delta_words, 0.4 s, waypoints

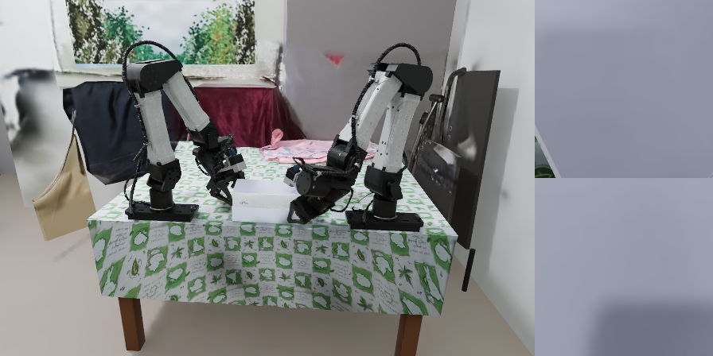R 85 420 907, -49 69 53, 70 -5 72, 53. L -83 403 990, 61 62 -49, -66 6 -74, 56. Camera 440, 0 32 95, 100 0 0

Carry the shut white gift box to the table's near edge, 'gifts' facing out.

R left 14 up 12 away 8 tipaway 2 cw 4 tipleft 10 close 3 L near 7 tipnear 4 tipright 2 close 3
